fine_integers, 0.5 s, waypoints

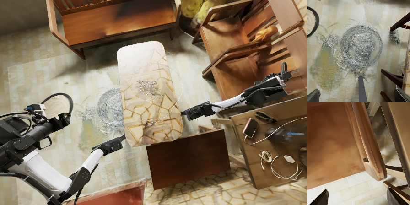R -18 -887 66, -30 -43 -85, -90 41 11, 74. L 272 445 321, 46 0 -89, 2 -100 1, 92. Camera 99 -25 886, 13 -5 -99, -37 -93 0
-1831,-88671,6588,14492,-21721,2713,7403,27160,44463,32059,30422,341,7443,9180

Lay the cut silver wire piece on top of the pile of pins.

21871,-83758,5817,22195,-16479,3323,7408,27160,44461,32074,30419,339,7452,9180
